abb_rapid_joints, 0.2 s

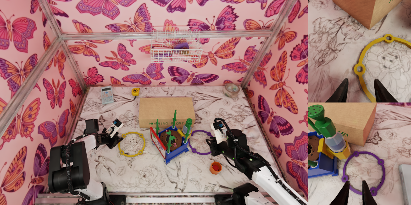R joints 18 45 26 -20 -5 3, 252 -202 124, 70 33 -64, 35 -93 -9, 22. L joints 12 88 36 -9 37 48, 323 268 39, 50 -51 -70, -72 -70 0, 42. Camera -128 62 880, 64 1 -77, 0 -100 -1
T_ROB_R: MoveAbsJ [18.4,45.1,25.6,-19.9,-4.6,2.9], vmax, fine, tool0;
T_ROB_R: g_MoveTo 21.6;
T_ROB_L: MoveAbsJ [12.3,88.0,35.9,-9.2,36.9,48.2], vmax, fine, tool0;
T_ROB_L: g_MoveTo 41.6;

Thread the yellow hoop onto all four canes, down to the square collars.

T_ROB_R: MoveAbsJ [12.6,58.8,31.3,-27.6,2.5,6.5], vmax, fine, tool0;
T_ROB_R: g_MoveTo 22.8;
T_ROB_L: MoveAbsJ [9.1,93.0,35.4,0.5,34.0,43.8], vmax, fine, tool0;
